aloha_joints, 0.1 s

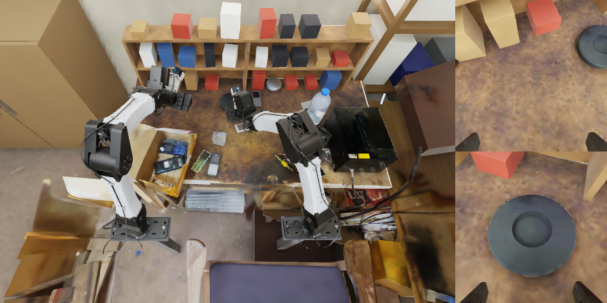R joints 30 129 83 5 10 8, 520 -48 46, 73 22 -65, 29 -96 0, 76. L joints -12 108 84 -26 7 7, 493 187 152, 61 -24 -76, -37 -93 0, 94. Camera -162 -2 918, 47 -1 -88, -1 -100 0
[-0.207, 1.893, 1.469, -0.445, 0.121, 0.126, 0.99, 0.515, 2.257, 1.457, 0.080, 0.167, 0.135, 0.80]

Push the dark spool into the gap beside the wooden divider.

[-0.207, 1.893, 1.469, -0.445, 0.121, 0.126, 1.00, 0.517, 2.267, 1.448, 0.087, 0.171, 0.140, 0.80]
